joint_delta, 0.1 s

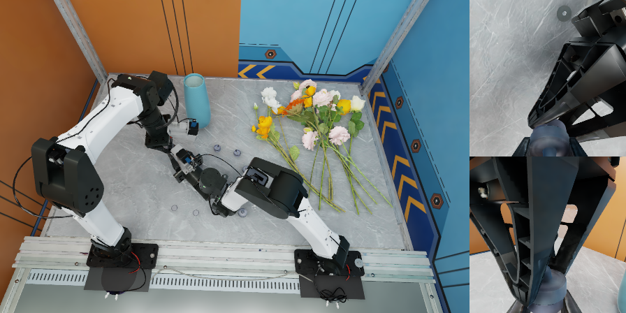R joints 64 134 62 82 17 -9, 295 183 125, 68 72 16, 71 -70 11, 25. L joints -18 97 87 -78 7 66, 296 192 149, 1 -12 -99, -99 -10 1, 29. Camera -139 -12 837, 51 0 -86, 3 -100 2

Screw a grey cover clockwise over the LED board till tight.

R498498498494497496475 L500496495505506490515
